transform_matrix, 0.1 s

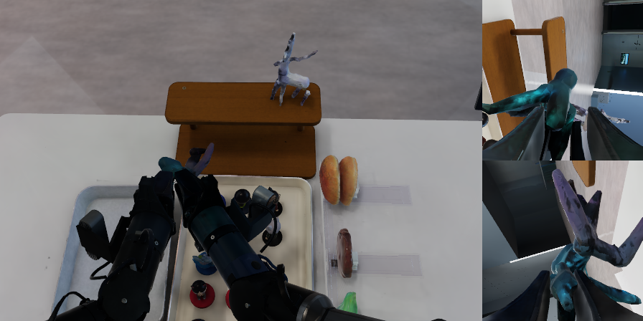R 354 122 229, 81 57 -12, -24 15 -96, 16. L 338 149 242, 95 -6 -32, 31 -5 95, 30. Camera 5 -12 866, 52 7 -85, 6 -100 -4
right matrix: 0.527 -0.242 0.815 0.354 -0.810 0.150 0.568 0.122 -0.259 -0.959 -0.117 0.229; gripper: 0.016
left matrix: 0.078 0.314 0.946 0.338 0.996 -0.053 -0.065 0.149 0.030 0.948 -0.317 0.242; gripper: 0.030

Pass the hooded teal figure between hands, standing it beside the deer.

right matrix: 0.528 -0.232 0.817 0.358 -0.809 0.155 0.566 0.121 -0.258 -0.960 -0.106 0.231; gripper: 0.000
left matrix: 0.079 0.319 0.945 0.326 0.996 -0.055 -0.065 0.150 0.031 0.946 -0.322 0.244
